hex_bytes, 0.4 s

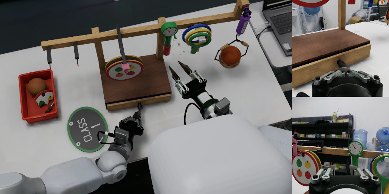R 98 1034 618, -55 3 83, 83 0 55, 36. L -22 1280 564, 30 43 85, 94 -1 -33, 0. Camera 1314, 0 90 44, 100 0 0

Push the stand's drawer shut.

80080080080080080095A7FC805806800800800FFF
